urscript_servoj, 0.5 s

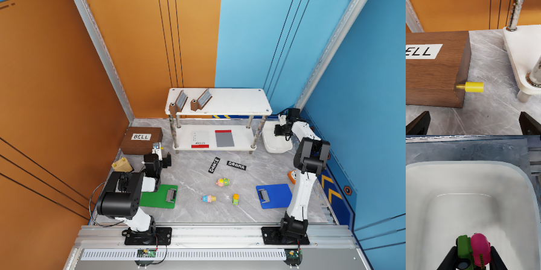R joints -14 135 115 -37 -6 -9, 573 -427 61, 53 -3 -85, -6 -100 0, 35. L joints -2 90 21 47 -7 3, 389 306 81, 93 8 -37, 5 -99 -9, 96. Camera -143 75 863, 65 -1 -76, -1 -100 1
servoj([-0.2411, 2.3575, 2.0025, -0.6495, -0.0990, -0.1572]) # right
rq_move(163) # right
servoj([-0.0420, 1.5682, 0.3709, 0.8136, -0.1236, 0.0440]) # left
rq_move(0) # left

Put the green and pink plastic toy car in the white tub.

servoj([-0.2385, 2.4022, 1.9990, -0.5619, -0.0902, -0.1379]) # right
rq_move(255) # right
